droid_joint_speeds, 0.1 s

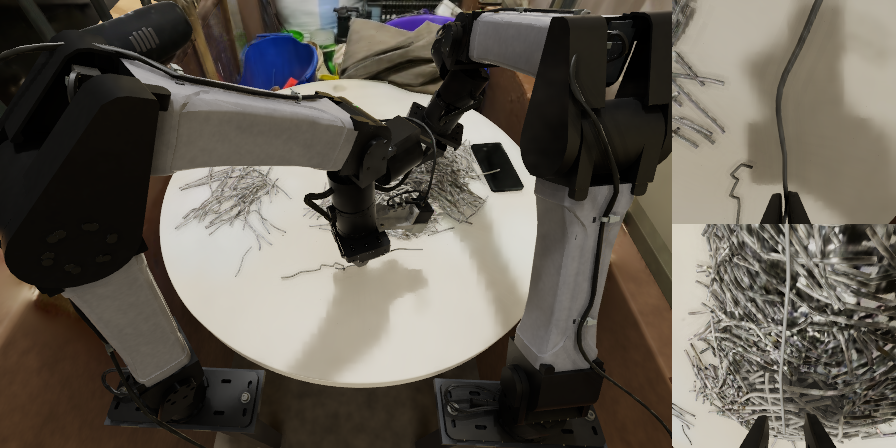R joints 8 123 104 -65 -17 24, 424 -116 92, 4 31 -95, -25 -92 -31, 23. L joints -48 100 69 -56 6 22, 203 -15 73, -5 -10 -99, -94 -34 8, 5. Camera -84 -2 549, 60 5 -80, 5 -100 -3

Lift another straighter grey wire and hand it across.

[-0.01, -0.03, -0.05, 0.05, -0.03, 0.02, 0.73, 0.61, -0.18, -0.25, 0.30, 0.86, -0.58, 0.99]
